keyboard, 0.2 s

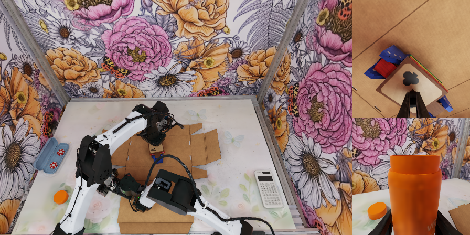R -345 791 351, -92 -15 36, 37 -1 93, 53. L -100 823 518, 6 99 10, 83 0 -56, 7. Camera 897, 0 77 63, 100 0 0

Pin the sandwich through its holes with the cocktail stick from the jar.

R> x41 L> a1 z22
